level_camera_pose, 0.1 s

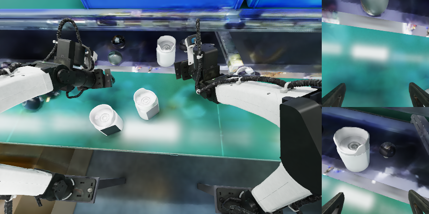R 97 478 425, -17 49 85, 97 -8 24, 93. L -259 506 355, 13 86 50, 99 -15 1, 93. Camera 601, -3 91 42, 100 3 0
R524620356483549585597492524093 L435627339513586550599485501093

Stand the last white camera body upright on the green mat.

R517618361489523597599495513094 L434625355512570571599493491094
